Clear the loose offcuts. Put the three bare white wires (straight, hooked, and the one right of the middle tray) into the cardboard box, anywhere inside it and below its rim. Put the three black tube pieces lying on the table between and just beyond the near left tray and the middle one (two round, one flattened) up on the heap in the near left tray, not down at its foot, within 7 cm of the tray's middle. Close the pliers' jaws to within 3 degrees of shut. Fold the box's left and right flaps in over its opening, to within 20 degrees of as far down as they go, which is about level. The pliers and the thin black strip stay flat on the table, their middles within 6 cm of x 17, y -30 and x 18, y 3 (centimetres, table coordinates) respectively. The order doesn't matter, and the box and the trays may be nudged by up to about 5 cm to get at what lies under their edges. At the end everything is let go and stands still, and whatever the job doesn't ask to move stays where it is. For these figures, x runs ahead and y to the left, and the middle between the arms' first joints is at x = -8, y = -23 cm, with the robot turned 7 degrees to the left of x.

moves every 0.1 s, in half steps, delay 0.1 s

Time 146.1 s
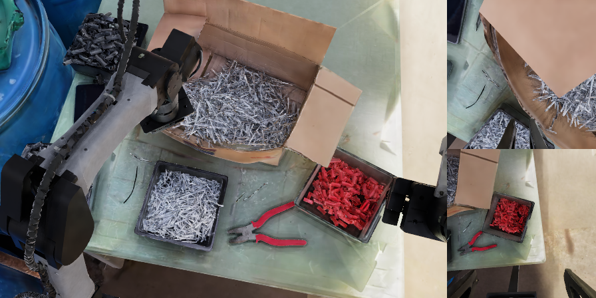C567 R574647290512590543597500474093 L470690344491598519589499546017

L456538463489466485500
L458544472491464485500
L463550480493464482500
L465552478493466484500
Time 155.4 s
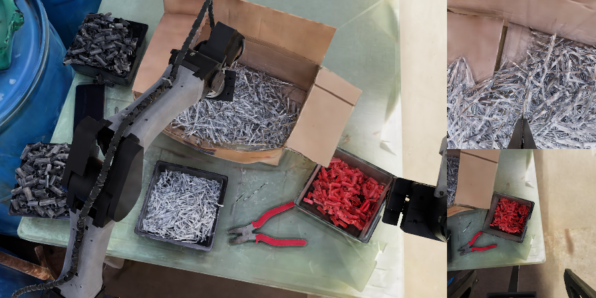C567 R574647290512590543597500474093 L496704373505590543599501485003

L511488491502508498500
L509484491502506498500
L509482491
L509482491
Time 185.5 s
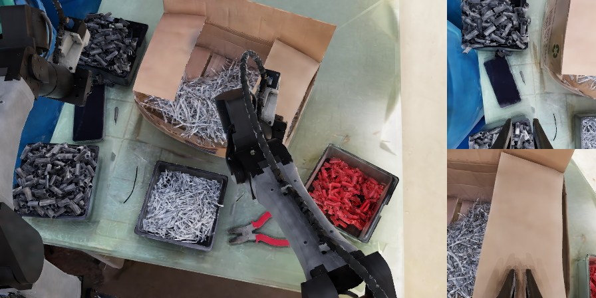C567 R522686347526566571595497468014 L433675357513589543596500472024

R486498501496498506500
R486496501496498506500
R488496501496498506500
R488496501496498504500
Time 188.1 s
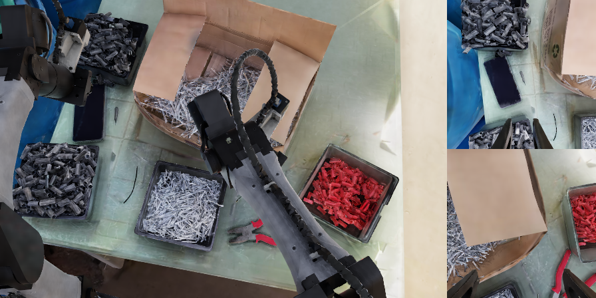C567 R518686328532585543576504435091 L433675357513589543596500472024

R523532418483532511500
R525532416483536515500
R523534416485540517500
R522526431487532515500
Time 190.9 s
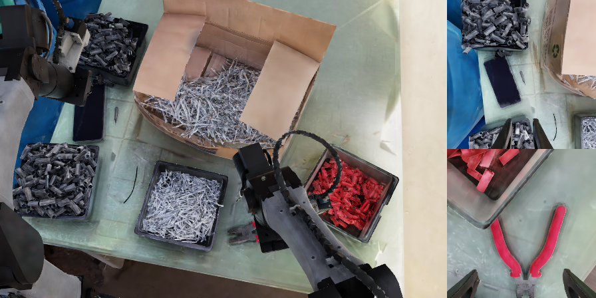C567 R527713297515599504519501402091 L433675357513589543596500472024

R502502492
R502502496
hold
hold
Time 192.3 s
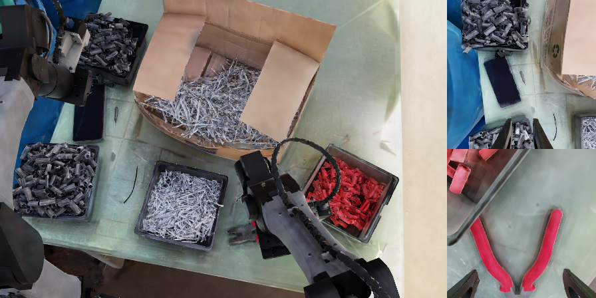C567 R528718295515599502519499402091 L433675357513589543596500472024

R498530508
R498524506
R498518506
R498514506
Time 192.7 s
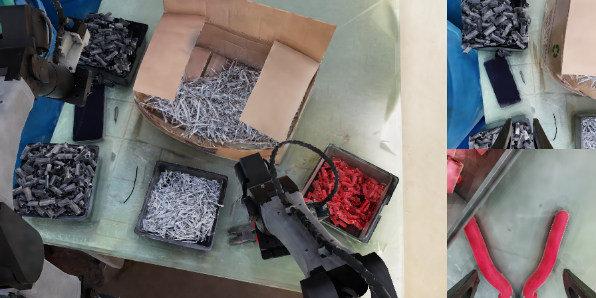C567 R528721295515599502519499402091 L433675357513589543596500472024

R498514506
R500514504
R500512502
R500506502
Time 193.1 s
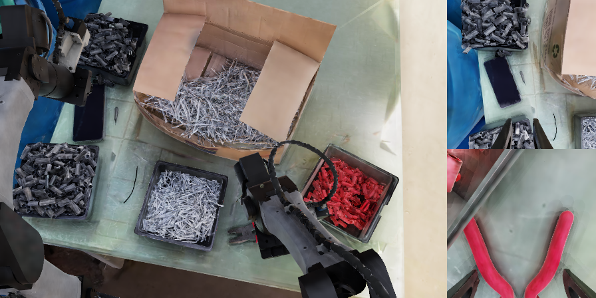C567 R527722295515599502519499402091 L433675357513589543596500472024

hold
hold
hold
hold
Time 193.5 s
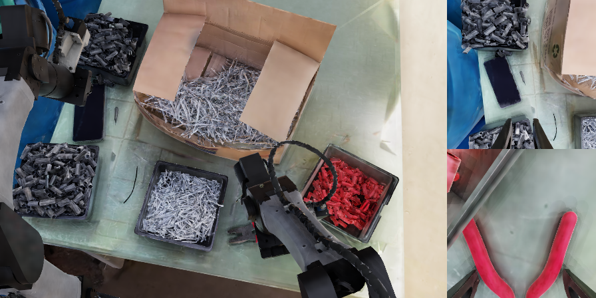C567 R527723295515599503519500402091 L433675357513589543596500472024

R500500500500500500495
R500500500500500500495
R500500500500500500494
R500498500500500500494
R500500500500500500494
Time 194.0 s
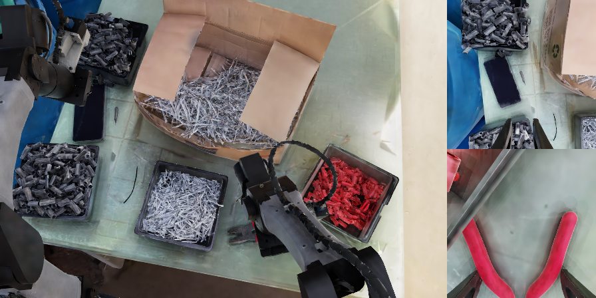C567 R527723295515599502519500402084 L433675357513589543596500472024

R500500500500500500494
R500500500500500500494
R500500498500500500494
R500500496500500500494
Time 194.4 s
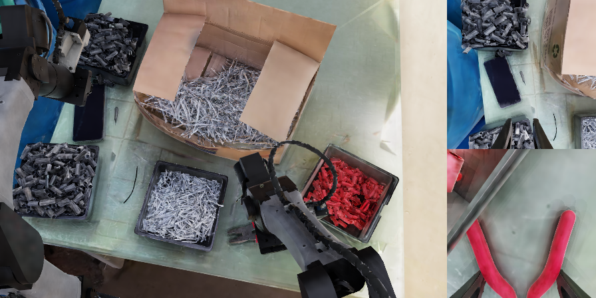C567 R527723296515599503519500402076 L433675357513589543596500472024

R502500496498500500494
R502498494498500500494
R502500494498500498494
R502500492498500498494
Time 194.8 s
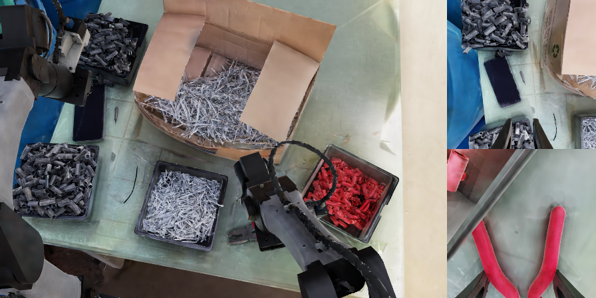C567 R527723297515599504519501402068 L433675357513589543596500472024

R502500492496500498494
R504500492496500498494
R504500492496500498494
R502500492498500498494
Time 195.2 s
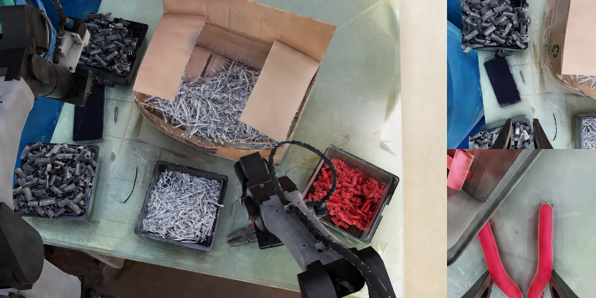C567 R527723296515599504519501402060 L433675357513589543596500472024

R502498494498500498494
R502500494498500498494
R504500496498500500494
R502500498500500500494
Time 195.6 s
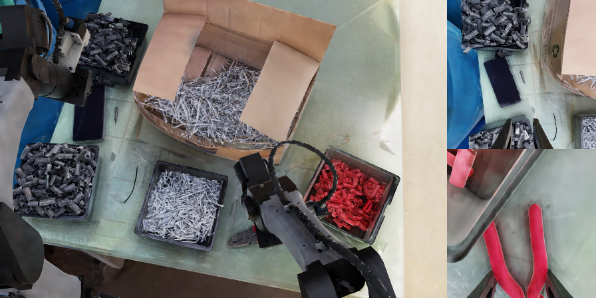C567 R527723296515599503519500402054 L433675357513589543596500472024

R502500500500500500495
R500500500500500500495
R500500500500500500507
hold
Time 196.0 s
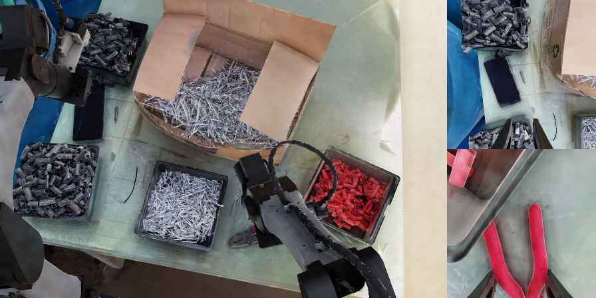C567 R527723296515599503519500402054 L433675357513589543596500472024

hold
hold
R500500500500500500518
R500500500500500500518
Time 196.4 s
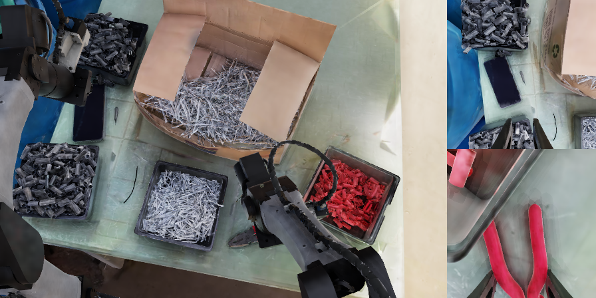C567 R528723295515599502519499402057 L433675357513589543596500472024

R498498504502500500511
R495498514506500502500
R495498512506500502500
R497498514506500502500
R497498514506500502500
R497498512
R495484512
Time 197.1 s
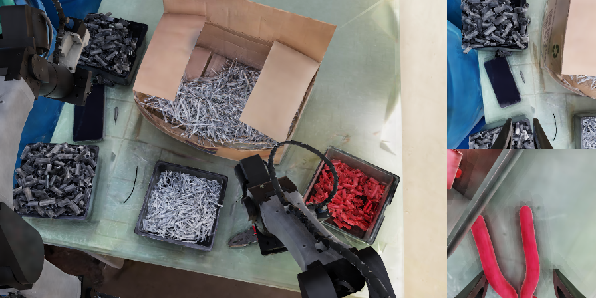C567 R528723294516599501519498402070 L433675357513589543596500472024

R497470510
R500446504
R502426502
R507398488
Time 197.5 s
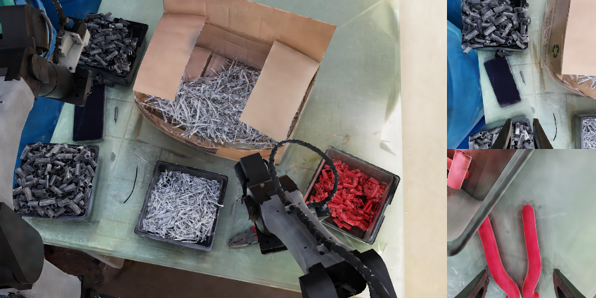C567 R528720295516599502519499402070 L433675357513589543596500472024

R514386471
R521378455
R525376444
R521414455494500496500
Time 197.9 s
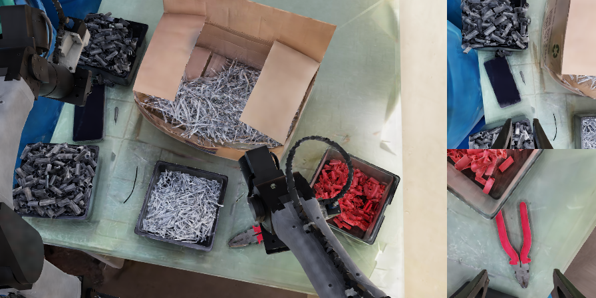C567 R529703292514599506519503402070 L433675357513589543596500472024

R516452465492500496500
R513484477490500497500
R507492488494500498500
R506492496
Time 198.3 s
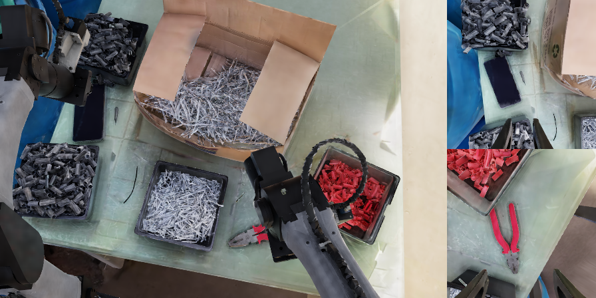C567 R530696288515599504519501402070 L433675357513589543596500472024

R504492500
R502492502
R500494502
R498496502
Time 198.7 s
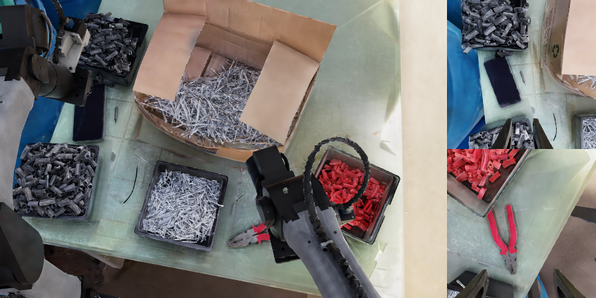C567 R531695287515599503519500402070 L433675357513589543596500472024

hold
hold
hold
hold
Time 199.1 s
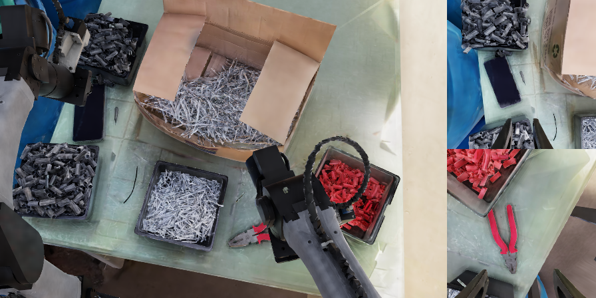C567 R531695287515599503519500402070 L433675357513589543596500472024

hold
hold
hold
hold
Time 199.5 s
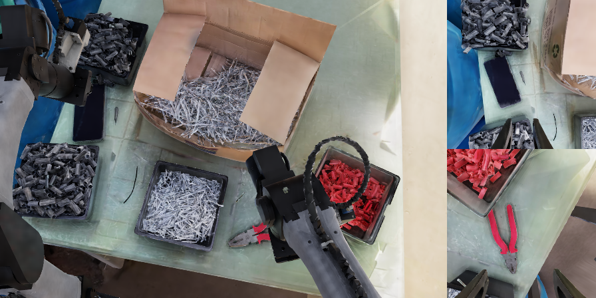C567 R531695287515599503519500402070 L433675357513589543596500472024

hold
hold
hold
hold
